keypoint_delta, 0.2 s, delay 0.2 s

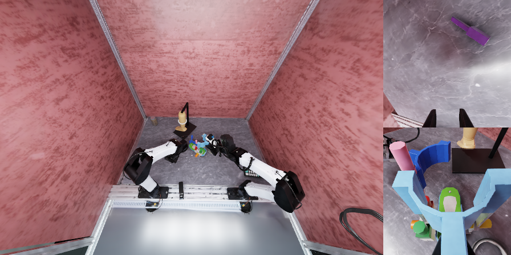R 126 695 410, -66 55 51, 60 -4 80, 14. L -171 797 346, -43 90 11, 84 44 -31, 24. Camera 873, 1 77 64, 100 -1 0

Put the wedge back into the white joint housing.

R500500500508500511492501489 L524509501491490549480482512
